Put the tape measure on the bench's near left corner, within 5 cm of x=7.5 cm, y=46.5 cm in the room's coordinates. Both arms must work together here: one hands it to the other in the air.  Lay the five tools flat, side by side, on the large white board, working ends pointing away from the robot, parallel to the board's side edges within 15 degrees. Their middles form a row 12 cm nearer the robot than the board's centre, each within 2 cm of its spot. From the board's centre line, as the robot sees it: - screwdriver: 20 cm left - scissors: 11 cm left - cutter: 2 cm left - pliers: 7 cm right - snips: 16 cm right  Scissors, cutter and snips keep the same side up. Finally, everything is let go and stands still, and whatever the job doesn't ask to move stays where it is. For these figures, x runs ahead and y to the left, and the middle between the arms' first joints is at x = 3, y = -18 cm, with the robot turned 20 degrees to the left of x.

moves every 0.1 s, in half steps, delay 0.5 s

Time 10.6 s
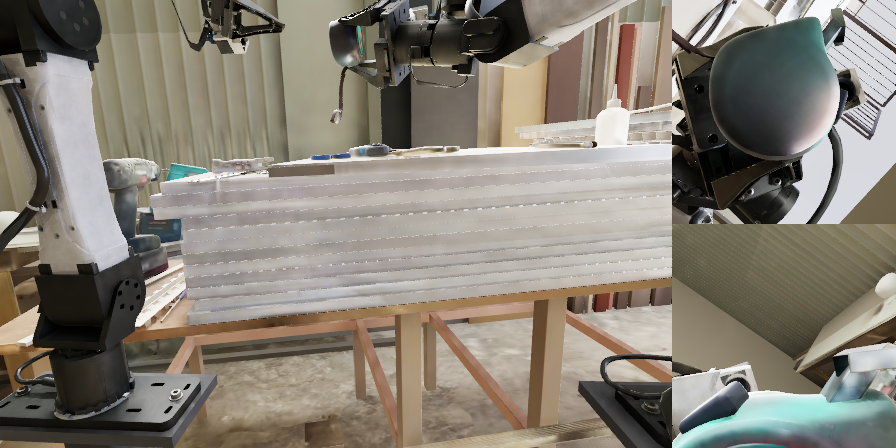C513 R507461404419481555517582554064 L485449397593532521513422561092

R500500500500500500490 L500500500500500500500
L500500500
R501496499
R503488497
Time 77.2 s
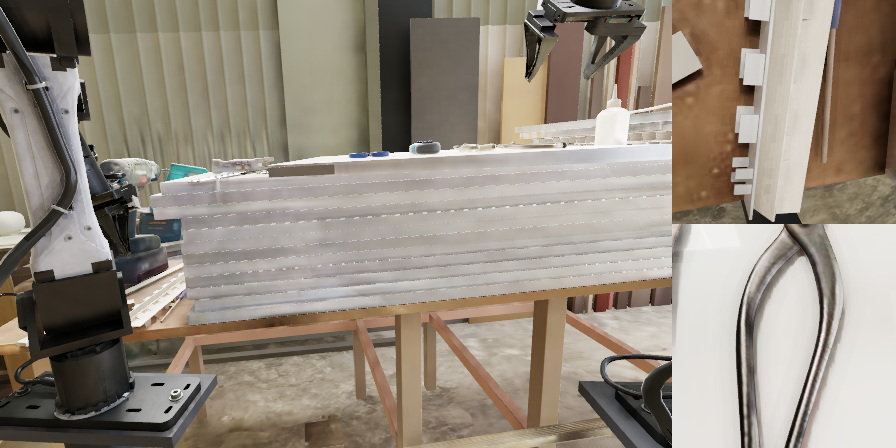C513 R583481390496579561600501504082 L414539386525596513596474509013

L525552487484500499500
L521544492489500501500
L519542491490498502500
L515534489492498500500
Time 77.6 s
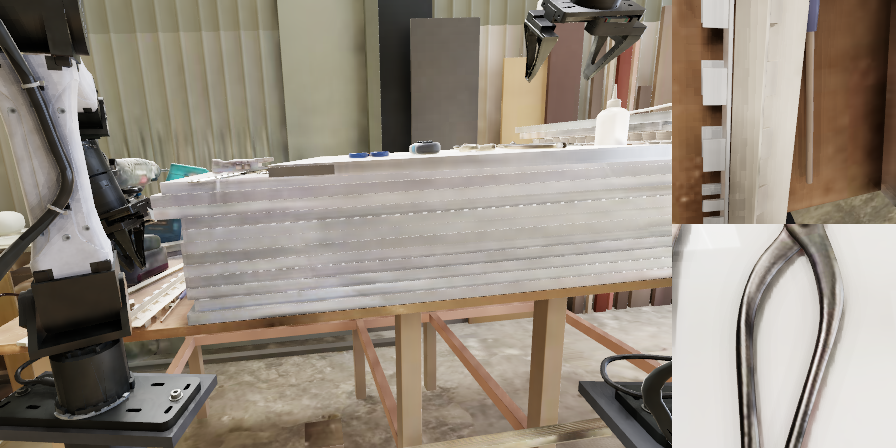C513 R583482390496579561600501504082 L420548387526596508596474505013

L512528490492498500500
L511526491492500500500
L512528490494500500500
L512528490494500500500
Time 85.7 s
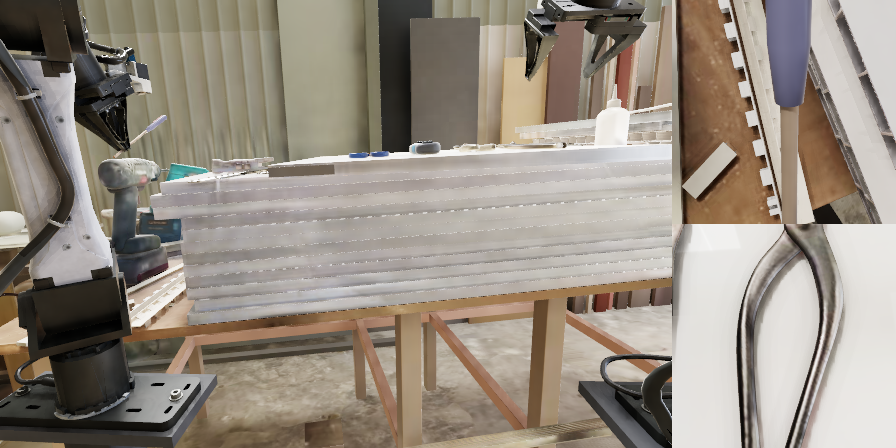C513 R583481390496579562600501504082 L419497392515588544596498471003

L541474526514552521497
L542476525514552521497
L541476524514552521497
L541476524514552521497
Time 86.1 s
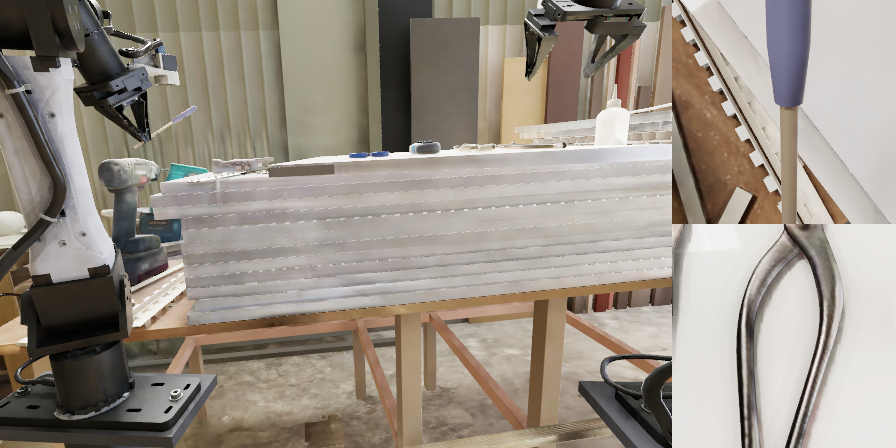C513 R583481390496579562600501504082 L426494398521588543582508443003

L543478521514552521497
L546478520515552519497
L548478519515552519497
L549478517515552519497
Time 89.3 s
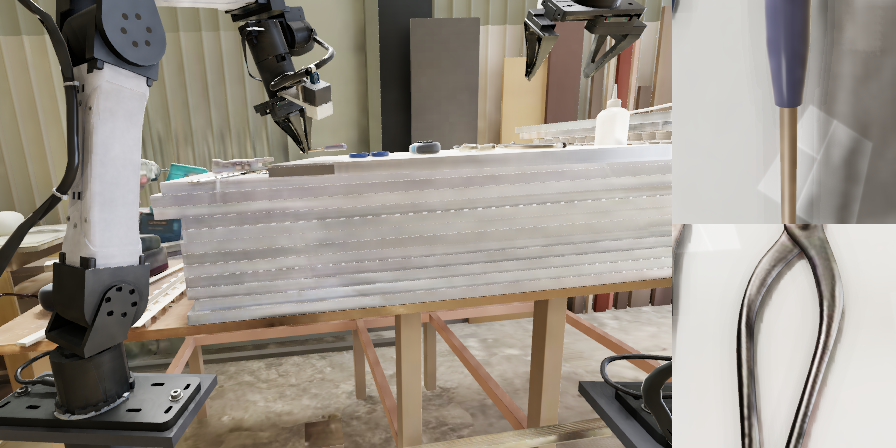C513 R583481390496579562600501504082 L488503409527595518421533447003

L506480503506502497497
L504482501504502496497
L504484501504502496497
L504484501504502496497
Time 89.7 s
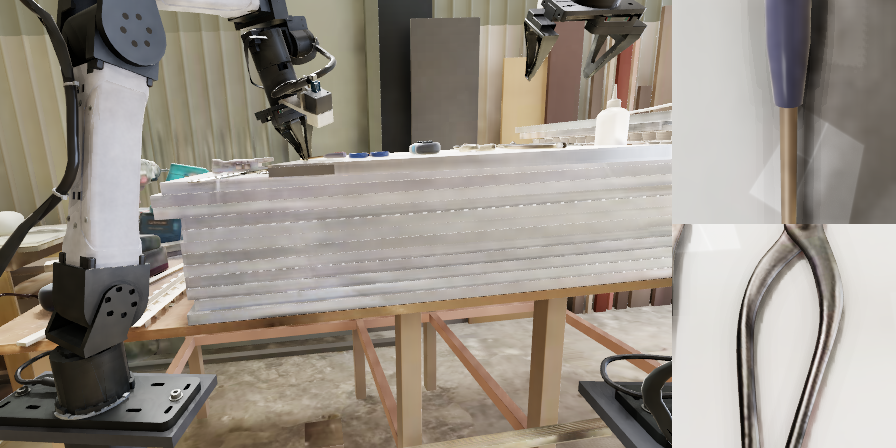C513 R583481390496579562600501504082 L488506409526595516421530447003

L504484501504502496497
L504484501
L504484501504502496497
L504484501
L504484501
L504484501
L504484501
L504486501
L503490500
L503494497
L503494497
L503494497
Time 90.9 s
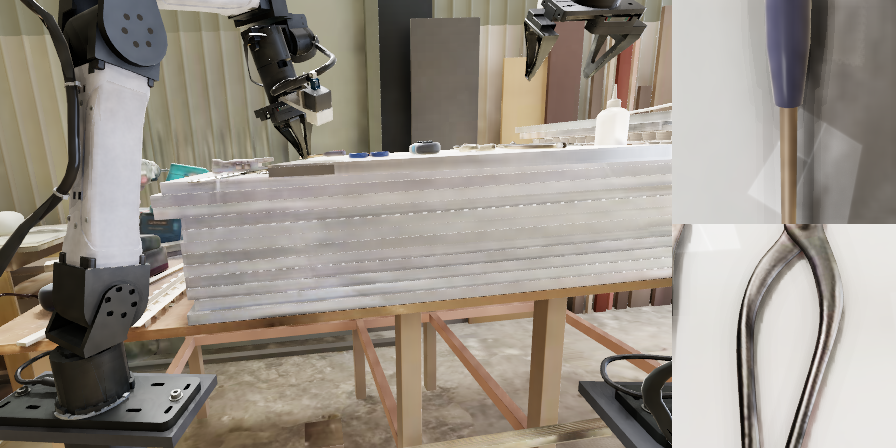C513 R583481390496579562600501504082 L488504409526595516421530447003

L503494497
L503494497
L503494497
L503496497
L501498496
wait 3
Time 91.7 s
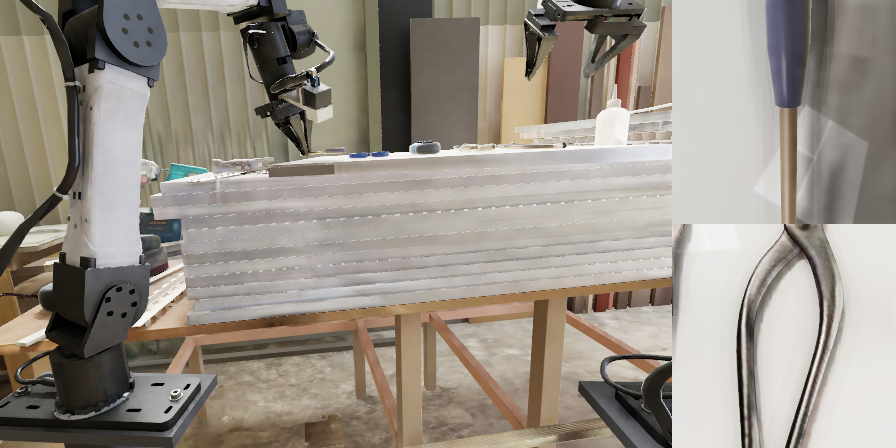C513 R583481390496579562600501504082 L488503409526595517421532448003

hold
L500506497
L500514497
L500520497
L495526493
L495518493
L494510492
L494508492497500503514
L495508493497500503513
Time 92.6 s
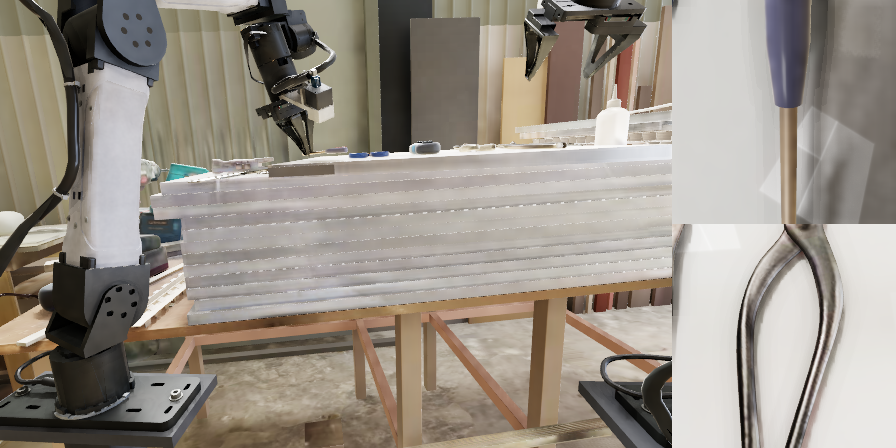C513 R583481390496579562600501504082 L489505410528595518421533448003

L495510493497500503509
L494512492
L494512492
L493512493
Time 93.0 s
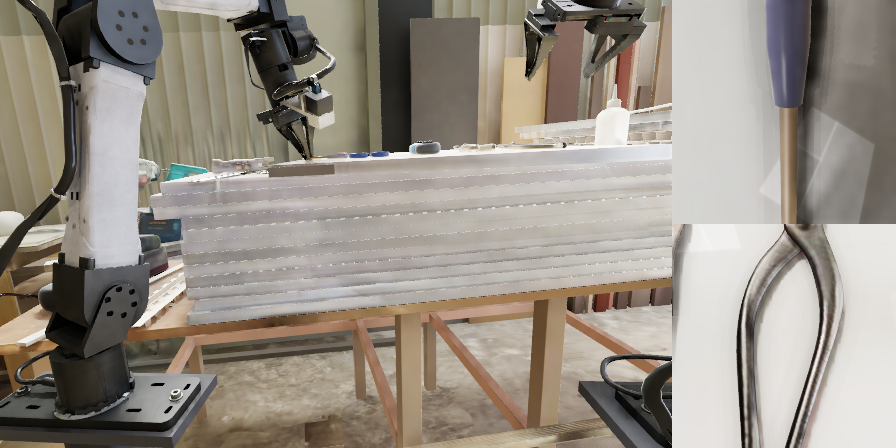C513 R583481390496579562600501504082 L489506410528594518421533449006

L493488493497492500500
L494462492498486496500
L497436497501478490500
L502426507504474487500
L502458507486438482500
L503494511468406476500
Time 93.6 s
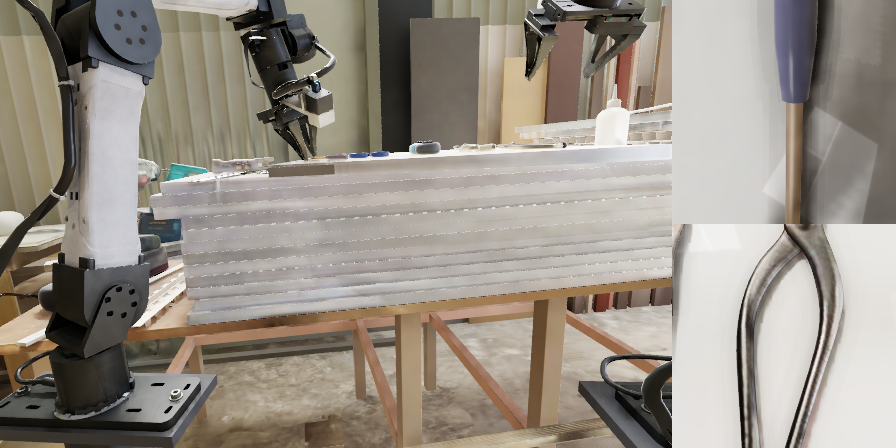C513 R583481390496579562600501504082 L489505409528594518421534449015

L503516508453380471500
L502518507448366469500
L500514506446360467500
L500512506446356467500
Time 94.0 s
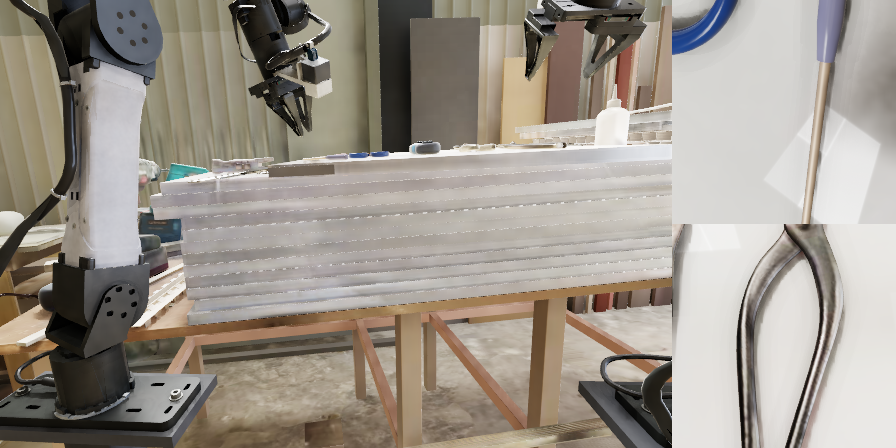C513 R583481390496579562600501504082 L488493408532592523428539443015

L502512507447354466500
L502512507447354466500
L502512507447354466500
L502512507447354466500
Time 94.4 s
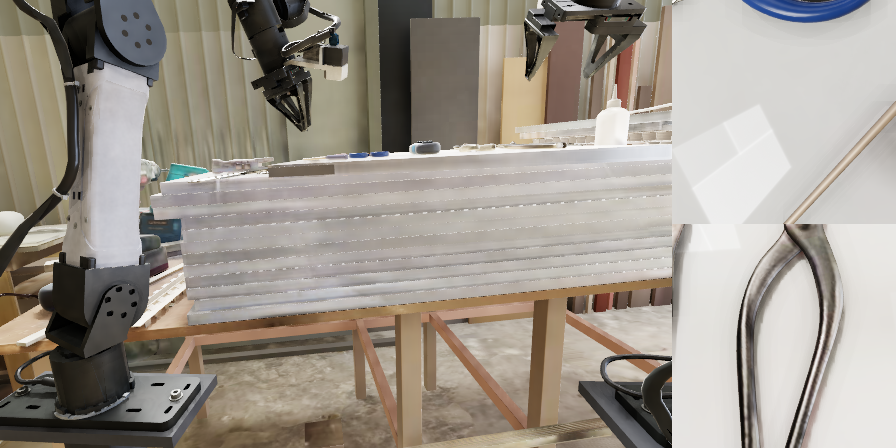C513 R583481390496579562600501504082 L488493408532592523482530406015

L502510507447354466500
L502510507447354466500
L502510507447354466500
L500512508447354466500
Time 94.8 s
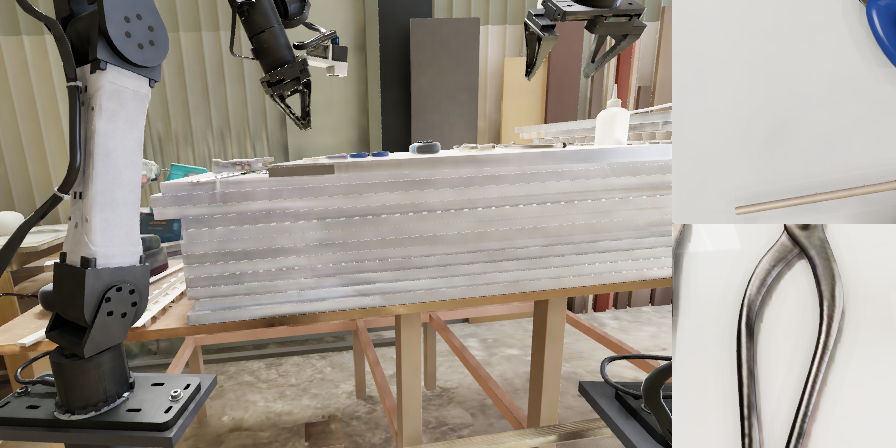C513 R583481390496579562600501504082 L488493408532592523543508410015

L500512508447354466500
L499512510446354467500
L499512510448354469500
L498512511448354469500
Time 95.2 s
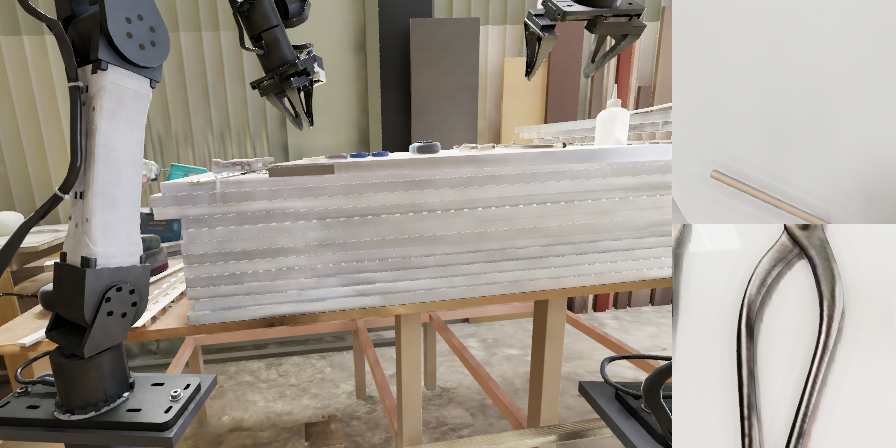C513 R583481390496579562600501504082 L488492408532592523592476468015

L505514494474396487500
L515516478496438507500
L519520464515474525505
L507514463527486536505
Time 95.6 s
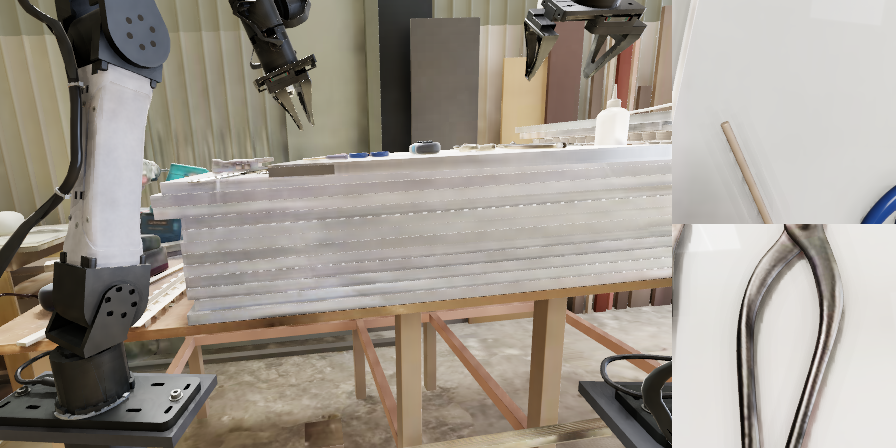C513 R583481390496579562600501504082 L489492408533592523583461539015

L498508466534492539505
L496506472539494541500
L495508482537494539500
L491506489536492535500
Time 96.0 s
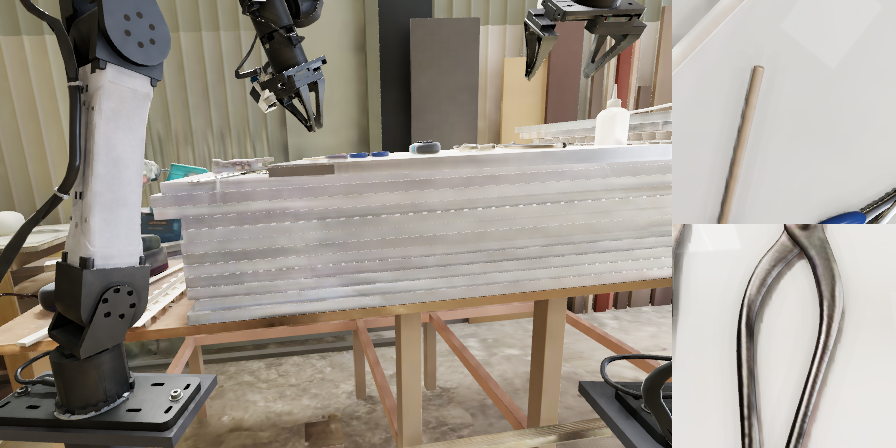C513 R583481390496579562600501504082 L495494403528593524563463569017

L487504496533492532500
L482502505527490524500
L480502507524490522505
L482504505519492520505
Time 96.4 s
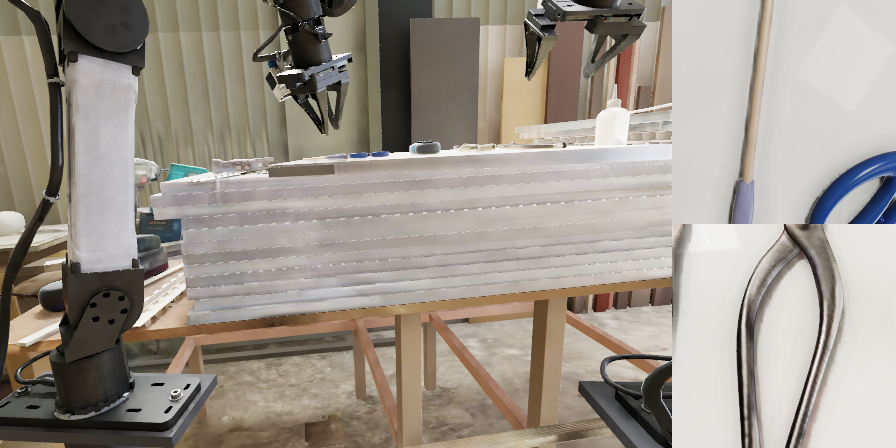C513 R583481390496579562600501504082 L500495393515592536572464559022

L487504499519494520500
L487506499518494522500
L489508501518494522500
L492510503517494520500
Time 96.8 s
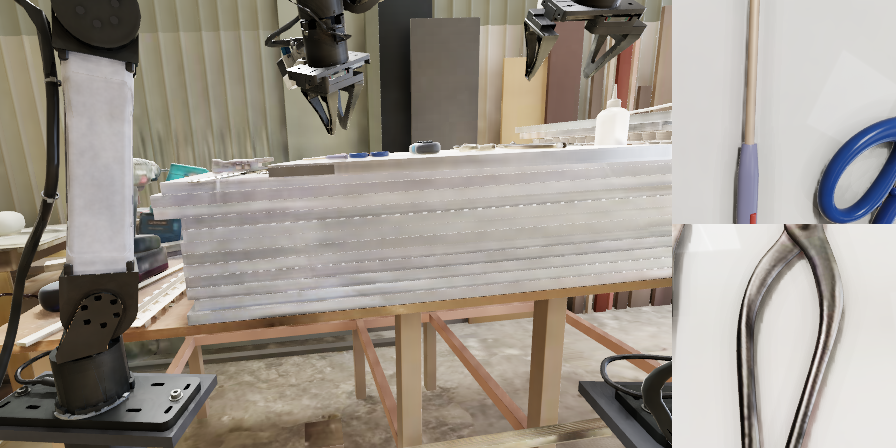C513 R583481390496579562600501504082 L502495391507588546576465555025

L492512509515494519500
L491514513512494516500
L489516515511494515500
L489516515509494514500
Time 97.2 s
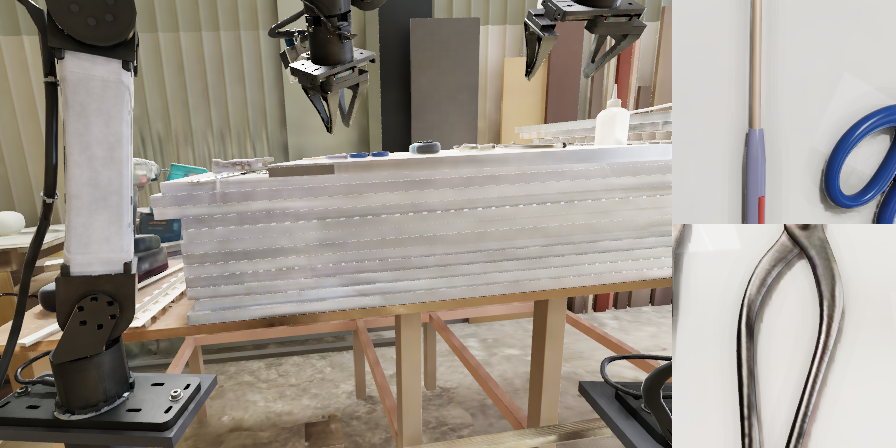C513 R583481390496579562600501504082 L502495388503586551578466552027

L491516513508494512500
L492514515508494512500
L491514513508494512500
L492514515506494511500
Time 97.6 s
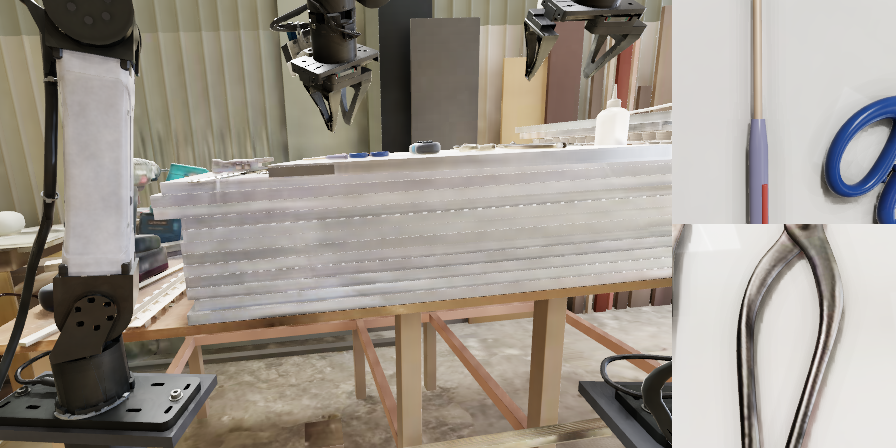C513 R583481390496579562600501504082 L502494387501584554580466550027

L492514515506494511500
L494514513506496511500
L494514513506496511500
L491514513506494511500
L492514512506494511500
L492514515506494511500
L490526526504494517500
L485538538498494523500
L485548540497496524500
L482552543497496521500
L485550532499498516500
L484550523499498516500
L482542516499498513500
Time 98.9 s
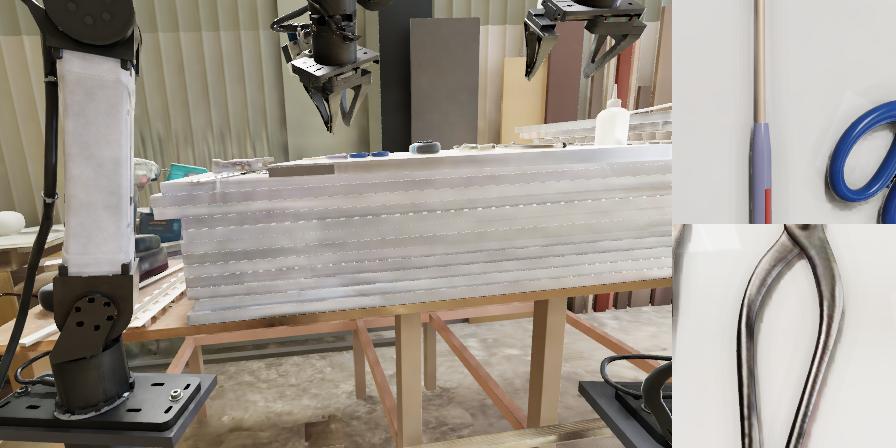C513 R583481390496579562600501504082 L502496388499584554580468551027

L481532515502496510500
L479526514503496508500
L478526512503496508500
L478526512501496511500
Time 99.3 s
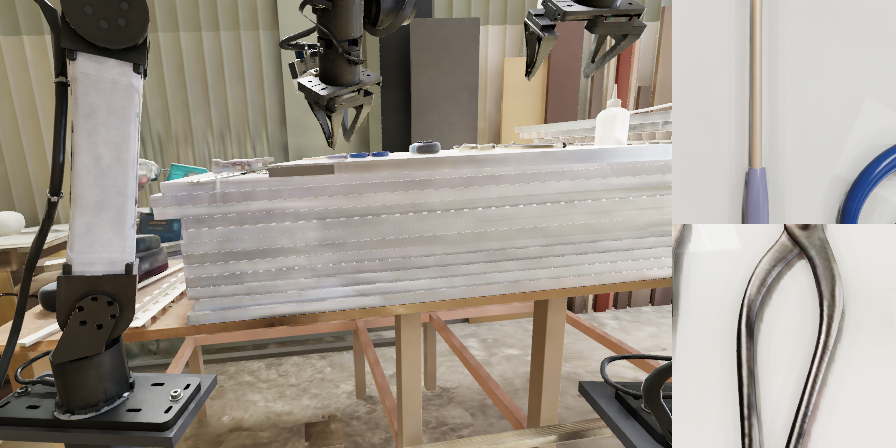C513 R583481390496579562600501504082 L502502392494585552581474552027

L478528512501496514500
L481526512501496514473
L479526514501494514473
L482522514501494511492
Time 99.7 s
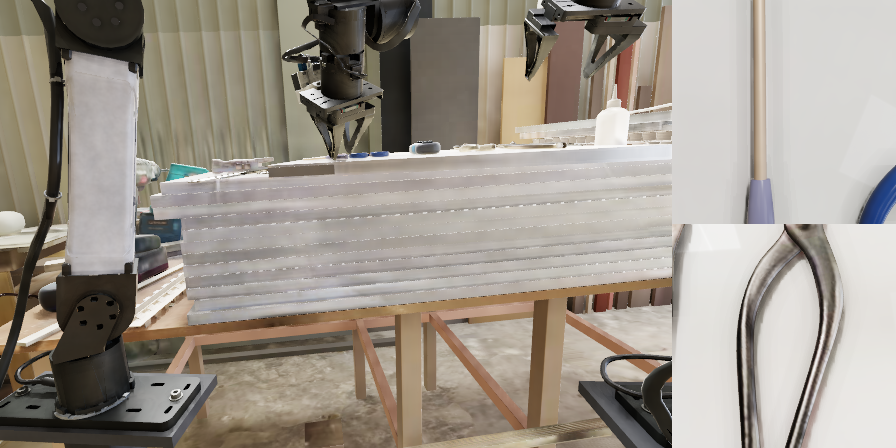C513 R583481390496579562600501504082 L502504392495585553581473551027

L482522514501494511493
L482522514501494511492
L482496511502494510493
L483472509502494510493
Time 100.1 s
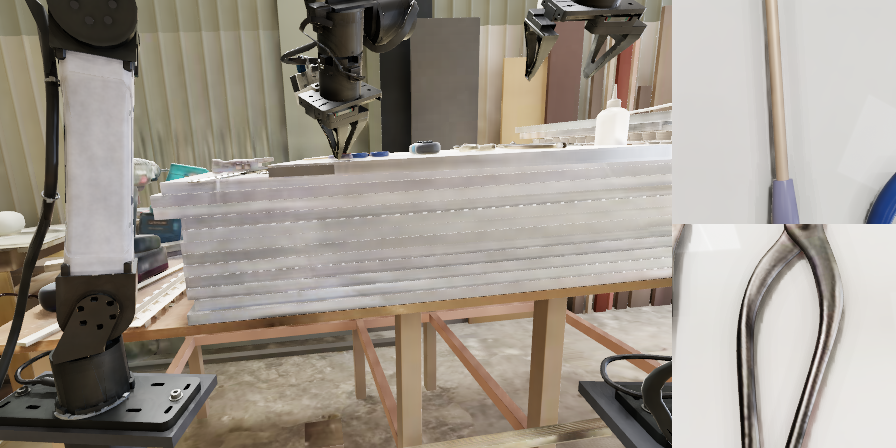C513 R583481390496579562600501504082 L502505392496585553581472551008

L487454518503502511492
L497442527508510510493
L492460536505520518493
L486478542503528527493
L482494546502534534492
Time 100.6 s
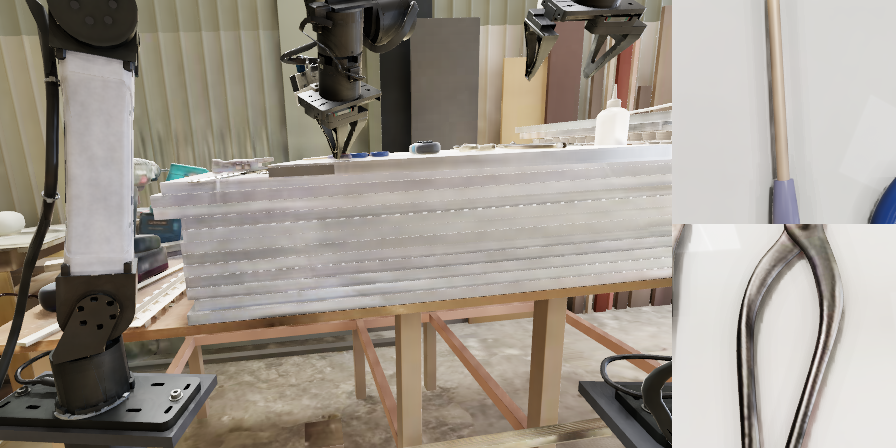C513 R583481390496579562600501504082 L500504391492586551582477552008

L481498545499538537493
L481496545499540537493
L481496545499540537493
L481496545499542537493
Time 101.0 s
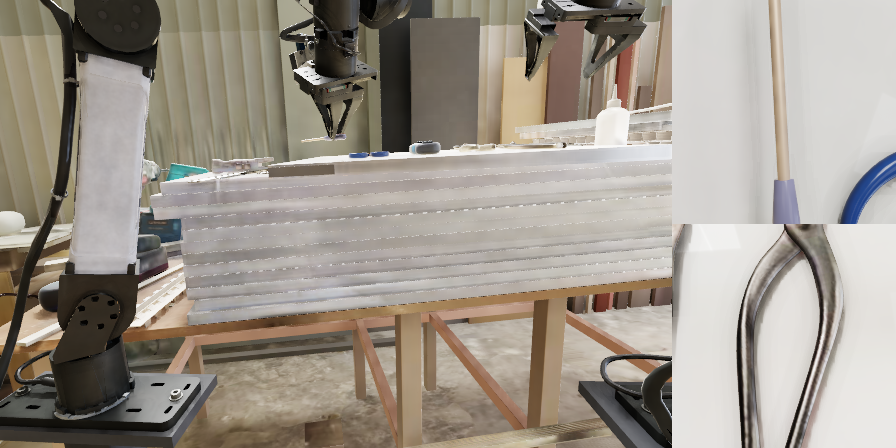C513 R583481390496579562600501504082 L500497394493585552587480545008

L481496545498542538493
L482496546498542538493
L482498543497538536493
L485498535499528528493
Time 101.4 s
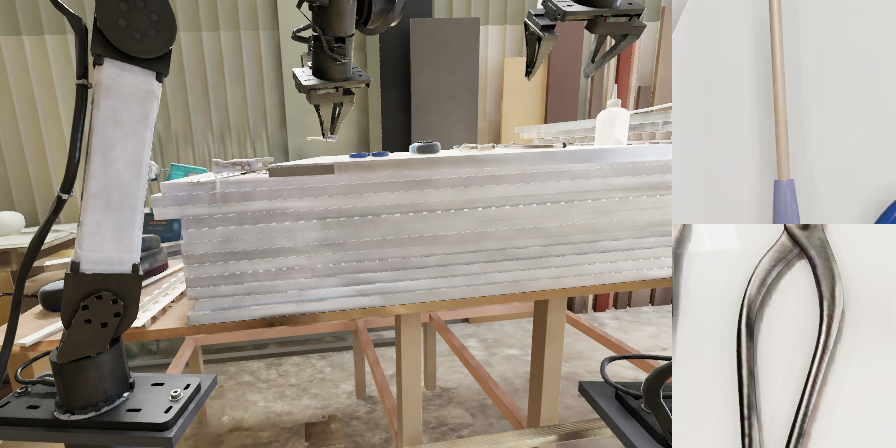C513 R583481390496579562600501504082 L497497399489585551596495528008

L487504526500520521493
L491508519501512517493
L491514519499508516493
L490520517499506516493
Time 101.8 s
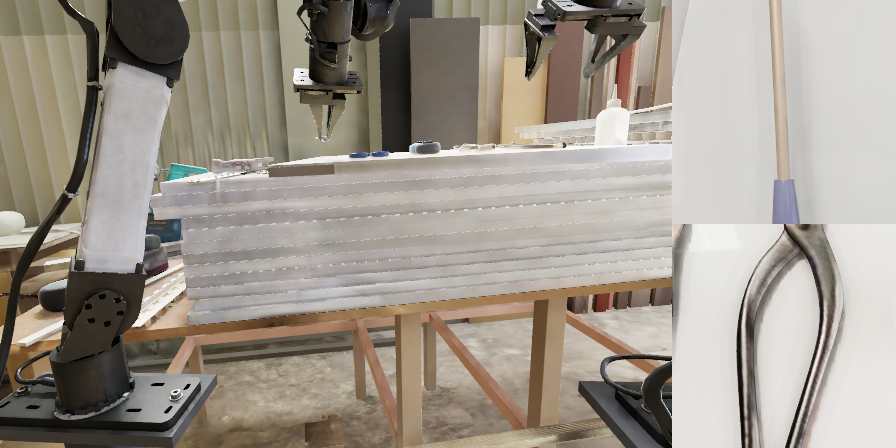C513 R583481390496579562600501504082 L495498405487585551599511508008

L490526520498504514493
L490528517498502514493
L489522515499500513493
L491518513501500511493
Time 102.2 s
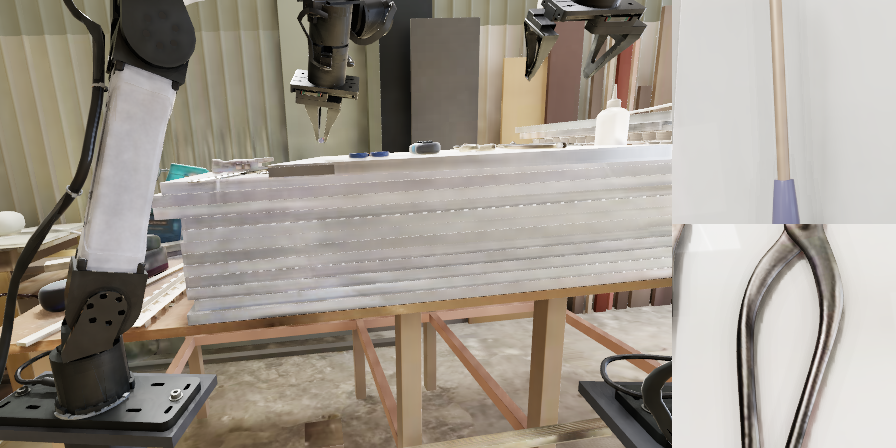C513 R583481390496579562600501504082 L494498406486585551598517498008

L492514515500498508493
L491512513500498508493
L491512513500498508493
L492510512500498508493
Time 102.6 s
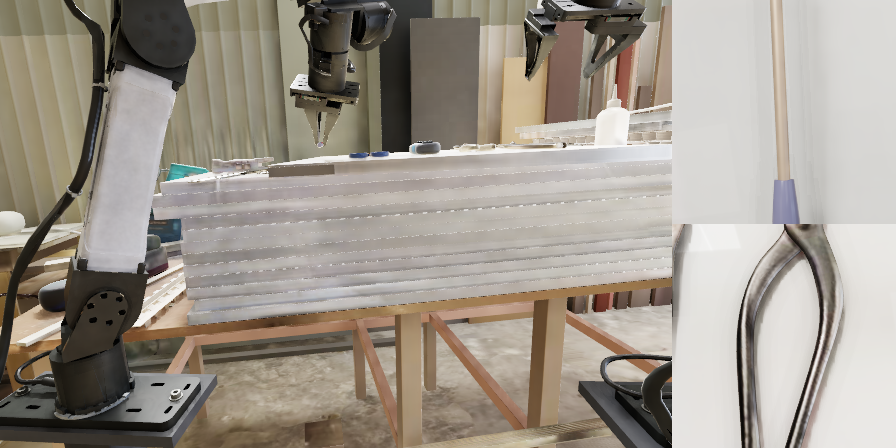C513 R583481390496579562600501504082 L494500407485585550598520495008

L492510512502498507493
L492510512502498507493
L492510512502498507493
L492510512502496507493
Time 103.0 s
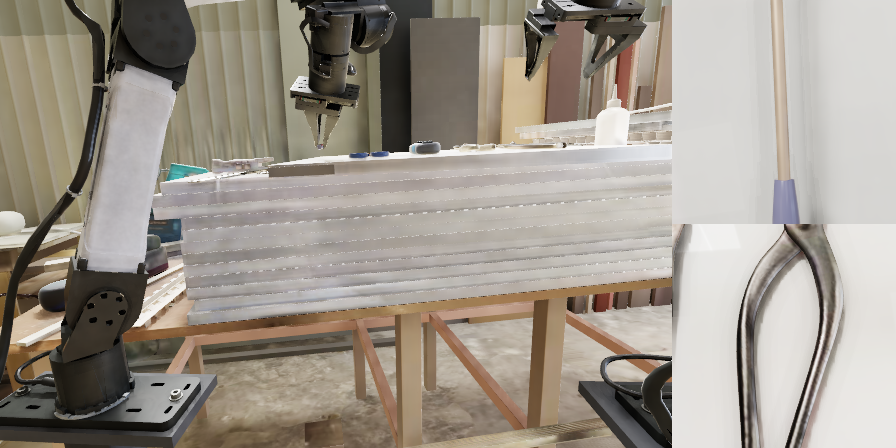C513 R583481390496579562600501504082 L494500407484585550598521494008

L492510512502496507493
L492510512502496507493
L492510512502496507493
L489520509502496507493
L486528506502496507493
L485528502503498506493
L480518498
L481512497
L483514495499498507493
L486514498496498507523
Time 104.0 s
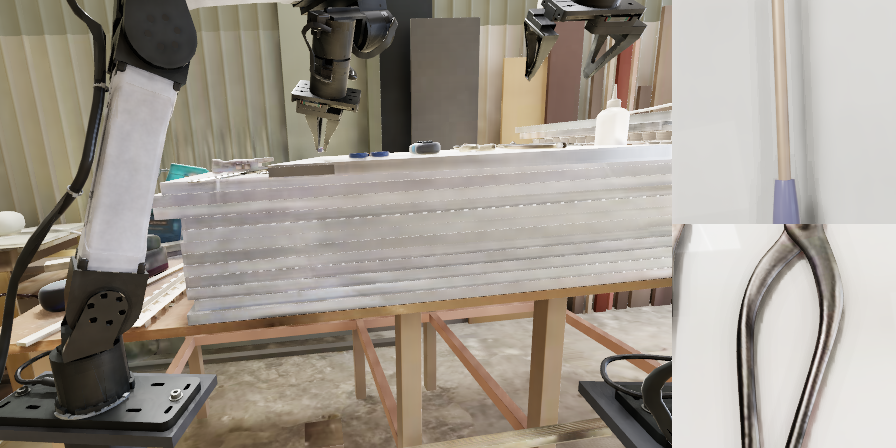C513 R583481390496579562600501504082 L494504408482586549597524494008

L487514496496498507523
L489512498497498506516
L495516493494500503500
L497516494493500502500
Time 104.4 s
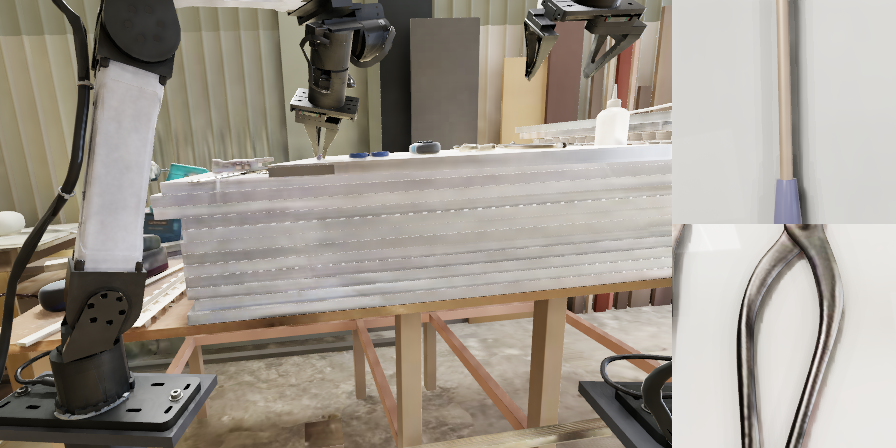C513 R583481390496579562600501504082 L493505408484584552598522495008

L497516494493500502500
L498482493500500497500
L497448494507500493500
L490416499511500485500
